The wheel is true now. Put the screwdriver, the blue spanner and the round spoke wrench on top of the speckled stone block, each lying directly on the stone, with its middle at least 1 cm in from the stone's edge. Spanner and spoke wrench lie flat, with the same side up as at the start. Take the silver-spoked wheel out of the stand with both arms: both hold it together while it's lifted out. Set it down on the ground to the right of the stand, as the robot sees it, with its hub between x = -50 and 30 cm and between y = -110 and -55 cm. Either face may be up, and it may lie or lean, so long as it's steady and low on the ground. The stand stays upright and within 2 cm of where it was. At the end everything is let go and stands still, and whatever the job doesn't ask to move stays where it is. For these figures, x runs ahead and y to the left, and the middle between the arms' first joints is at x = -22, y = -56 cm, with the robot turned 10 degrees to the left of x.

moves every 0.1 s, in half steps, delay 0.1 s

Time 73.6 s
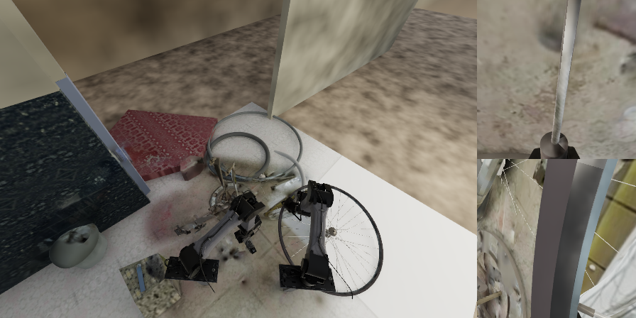C552 R576795387461573556566565462020 L508804338496599515414504449016

R483518464479510514490 L472400517496470504490
R483518464479510514490 L468400515496468504490
R483518464478510516490 L470402515498470502490
R483518464478510516490 L470400515498468502490
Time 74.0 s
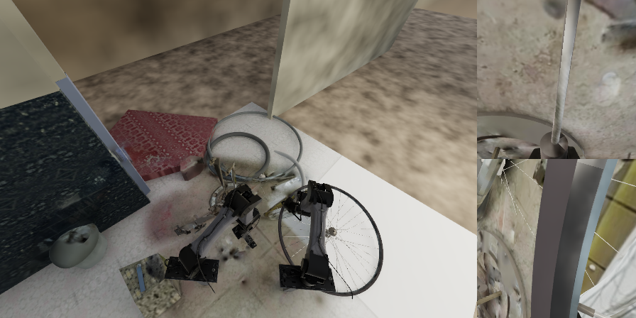C552 R576795387461573556566565462020 L504790340493599513420502440016

R485518464478510516490 L467400513498468502490
R485518464478510516490 L465402511498468504490
R483518464478510516490 L463402510498468504490
R483518464478510516490 L461400508498468504490
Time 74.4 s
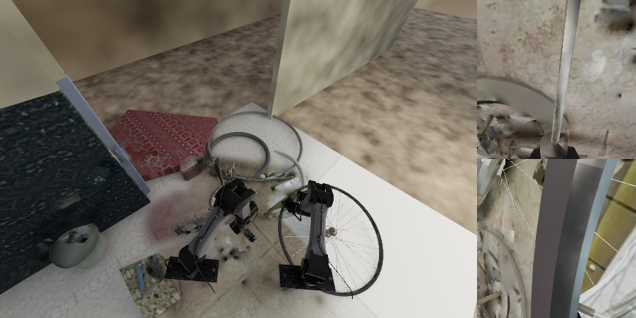C552 R576795387461573556566565462020 L500777342492599513428503430016

R485518464478510516490 L459404504498468502490
R485518464478510516490 L456402502498466502490
R483518464478510516490 L454404500498466502490
R483518464478510516490 L454406498496466502490
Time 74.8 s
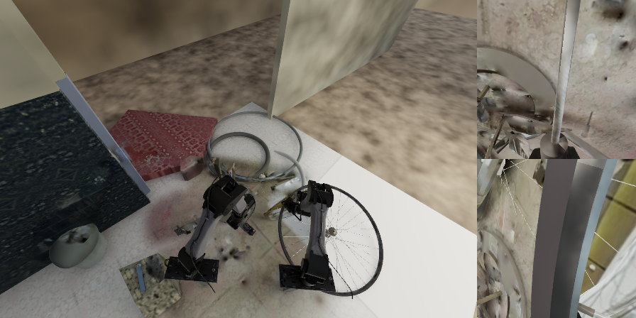C552 R576795387461573556566565462020 L496763344490599512438504422016

R483518464478510516490 L450406497496466502490
R483518464478510516490 L444408493496464502490
R483518464478510516490 L443412488496464502490
R485518464478510516540 L437414486496464502490
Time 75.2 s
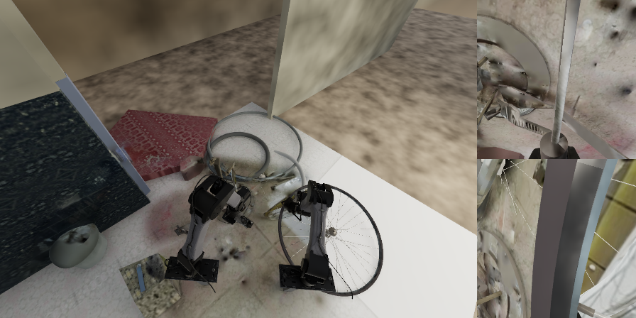C552 R576795387461573556566565462020 L491752346490599512448505414016

R485518464478510516540 L433416485496462502490
R482518462476512518538 L431420485496462502490
R469524451469516527509 L426424481494460499490
R461526446465516533500 L422430478494458499490
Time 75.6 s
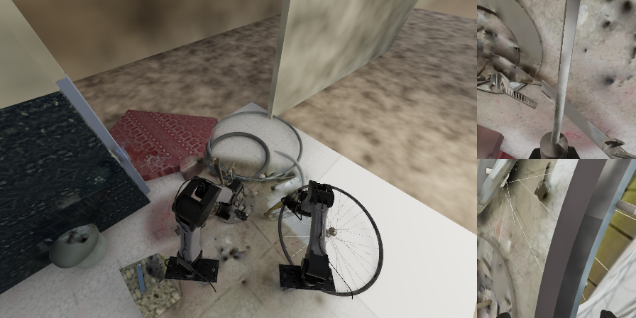C552 R579794389466572561572561467062 L483740347488599511463506407016

R457528442462516537500 L428442475494462499490
R456530437460516538500 L426448473492460499490
R456530437458516538500 L423454470492458497490
R456530437458518538500 L432460473494464497490
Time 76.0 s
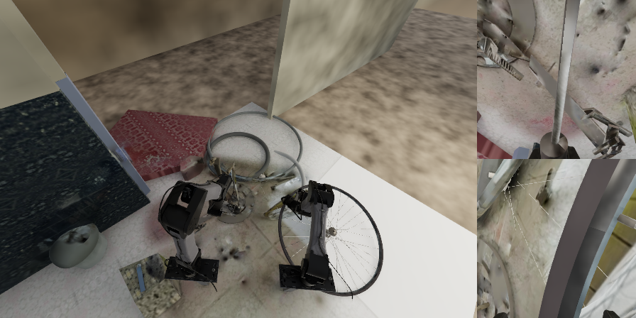C552 R580793390468571562574560469066 L472732346487599509481506402016

R460522432458518538500 L431464469494462495490
R463512426460518538500 L429468467493462493490
R465510426460518538500 L439474468495466493490
R475484429464516537500 L439480466495464493490
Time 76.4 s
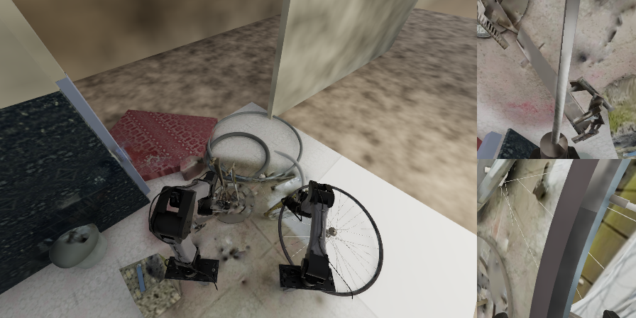C552 R580794387468573561574560468066 L458727344485599504503504400016

R483462432466516537500 L440484460495462491490
R478462434468516537500 L447486465495466491490
R478454436470514537500 L447488463495466491490
R473452427468512539500 L453492463497468490490
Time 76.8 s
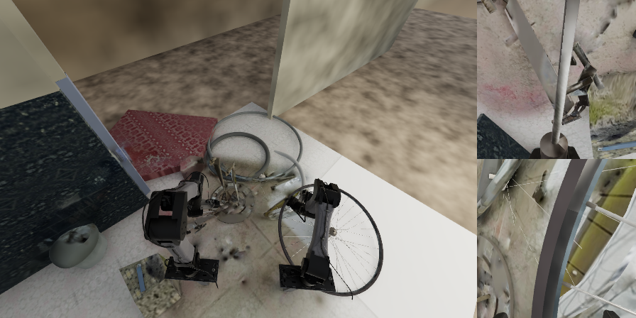C552 R584786385470573562575558468066 L447726340485599499520502402016

R468452420468510541500 L450494461497466490490
R469442423470510541500 L450496457497466492490
R467440422468508543500 L452498459499468492490
R460444418465508545500 L454500457499470490490
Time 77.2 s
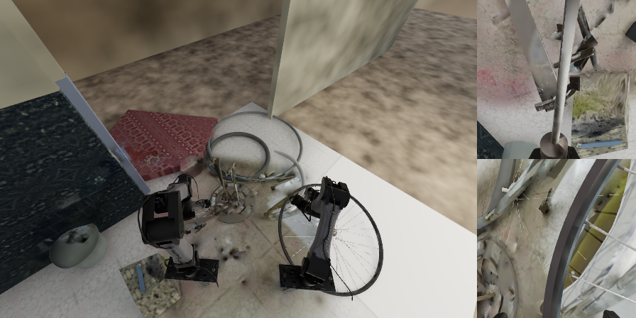C552 R590774382474571565578556470066 L437727335487599494538499407016

R456448419465506547500 L450504455499466490490
R452452417465506547500 L446508455501466490490
R446470418463506551500 L459508464503472492490
R439484420461508550500 L460514462503472494490
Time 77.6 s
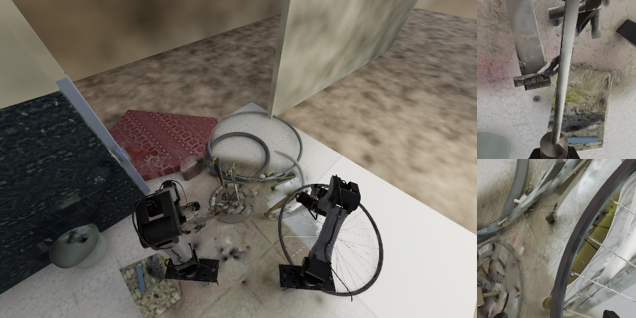C552 R595760380476570568581553474066 L427729327491599489555496417016

R435496423461508552500 L456520462505470494490
R431506423461510554500 L459520464505472494490
R431514429460510556500 L458526460503470494490
R430520433460512556500 L458528460503470494490
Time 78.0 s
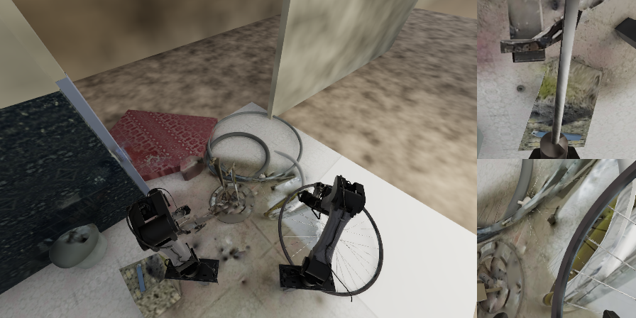C552 R596755379476570568583551476066 L419732320493599487568495427016

R430524435460512556500 L461526462503472494490
R430524437460512556500 L462530458504472496490
R430522437460512556500 L460532454504470498490
R430522439460512556500 L464530456504472498490
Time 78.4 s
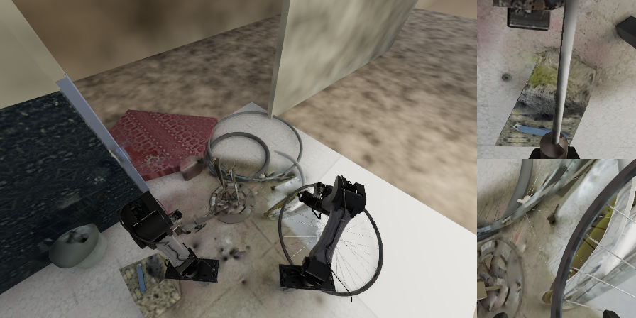C552 R596755378476570567583551476066 L412736312497599485580494440016

R432520439462514557500 L464534454504470500490
R431520441463514555500 L462536452504470502490
R431520441463514555500 L464536452504472502490
R431520441463514555500 L465538448504470502490
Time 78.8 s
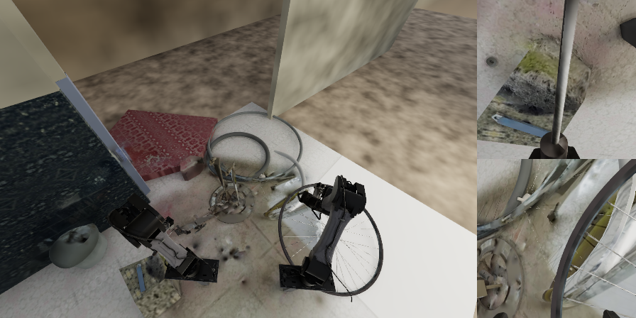C552 R596755378476571567582551476066 L407742303500599485589493455016

R433520441463514555500 L463542446504470504490
R433520441463514555500 L467540449504472504490
R431520441463514555500 L471546447501472506490
R431520441463514555500 L471548447501472508490
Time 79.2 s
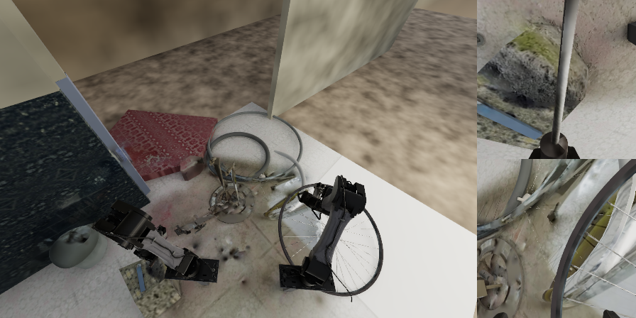C552 R596755378476571567582551476066 L402749294502599485596493472016

R431520441463514555500 L473550445501472508490
R433520441463514555500 L475556445501472508490
R433520441463514555500 L477562450501474510490
R435520443463514553500 L478564454501476510490
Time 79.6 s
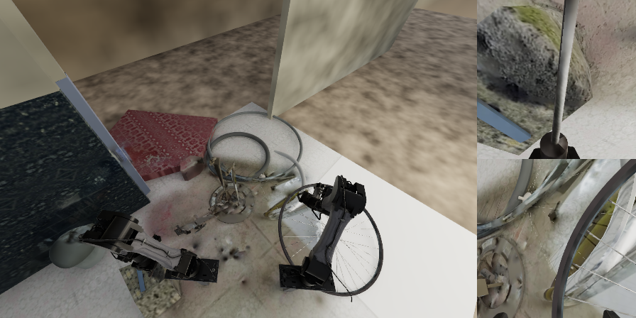C552 R595755377475571566582552476066 L400758285504599485599494487016

R439520446465514553500 L481544468501484510490
R439520446465516551500 L480538482501490510490
R441520446465516551500 L479534492501494510490
R443520448465516551500 L485538492501496506490
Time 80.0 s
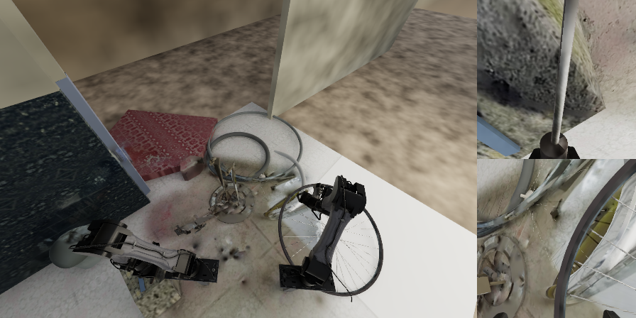C552 R595755377473570566582553476066 L399766281503599486600496495016

R445518450465516549500 L485534490501494506490
R444518452465516549500 L477526494501494508490
R444518452465516549500 L474520495501496508490
R444518452465516549500 L476518498501498508490
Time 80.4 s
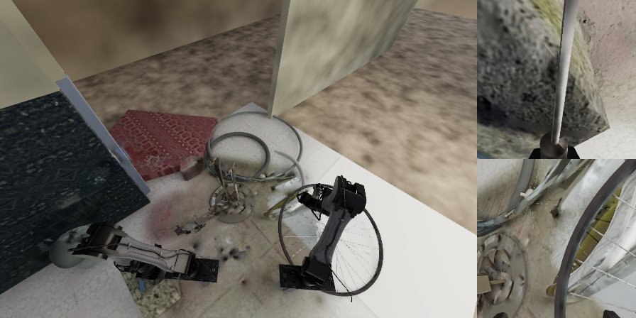C552 R595756376473571566581553476066 L400772280503599486600496497016

R444518452465516549500 L480518498501498506490
R444518452465516549500 L484518496
R450518453465516547500 L484518496
R458518456468516541500 L484512496
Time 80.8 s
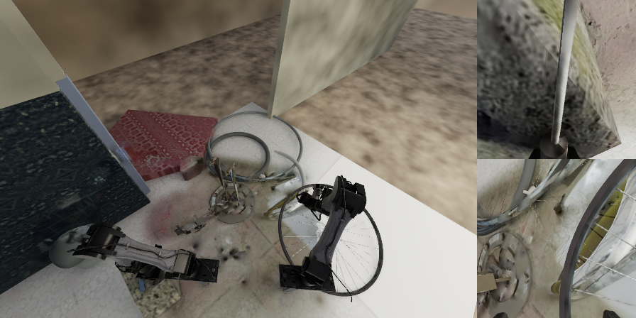C552 R593755376470570564579557475066 L400775280502599486600497497016

R466518458471514533500 L484506498
R469518463473514530500 L484506496
R473518463473514528500 L484506496
R473518465473514528500 L484506496
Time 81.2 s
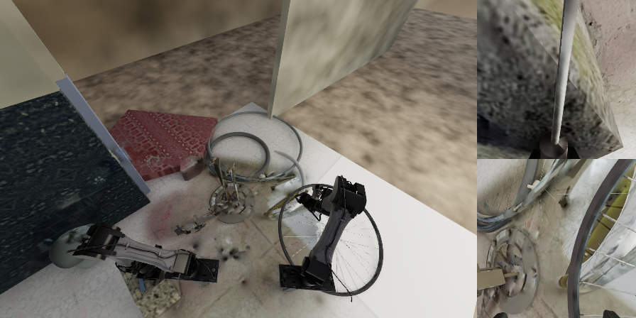C552 R591755375467570563576560473066 L400775280502599486600497497016

R475518465473514526500 L484506496
R475518465473514526500 L484506498
R475518465473514526500 L484506496
R475518465473514526500 L484506496
R475518465473514526500 L484506498
R475518465473514526500 L484506498
R475518465473512526500 L484506496
R477518468476512524500 L484506496
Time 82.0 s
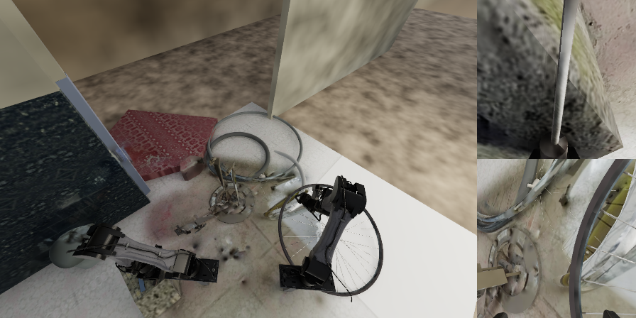C552 R591756374466570562574561471066 L400775280502599486600497497016

R480514474478510520500 L484506496
R484512476482510516500 L484506496
R486512479483508514500 L484506498
R486510481485508515500 L484506496
